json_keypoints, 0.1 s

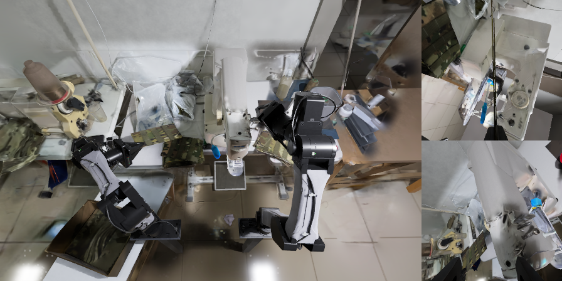R 237 -185 459, 80 30 -52, -26 -60 -75, 56. L 268 263 257, 65 -68 -34, 40 -8 91, 3. Camera -192 -28 985, 54 1 -84, -1 -100 -3
{"right": {"points": [141.0, -221.0, 520.9, 247.1, -162.1, 487.6, 227.5, -207.9, 430.5]}, "left": {"points": [189.4, 344.6, 297.7, 272.3, 262.5, 267.2, 263.0, 264.3, 245.9]}}

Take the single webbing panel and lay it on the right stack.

{"right": {"points": [126.0, -212.2, 533.5, 237.1, -158.6, 509.4, 217.7, -198.0, 448.7]}, "left": {"points": [193.2, 329.5, 335.3, 277.1, 247.0, 309.7, 270.6, 248.6, 290.9]}}
